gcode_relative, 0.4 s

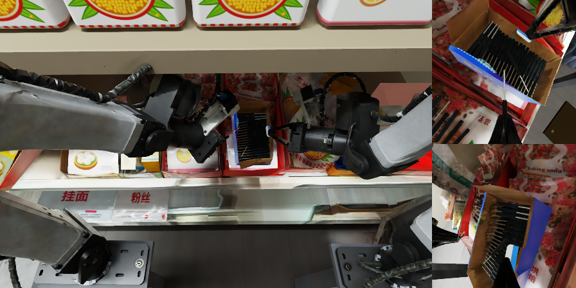R 291 -85 94, 44 79 -43, 46 -61 -64, 0. L 260 46 107, 36 -58 -73, -83 -56 4, 5. Camera -58 46 595, 53 1 -85, 1 -100 -1

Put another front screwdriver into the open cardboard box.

T1 G91 G1 X-0.6 Y0.6 Z0.0
T2 G91 G1 X14.9 Y-48.2 Z-1.0 A-0.5 B-0.8 C10.3 S1.2
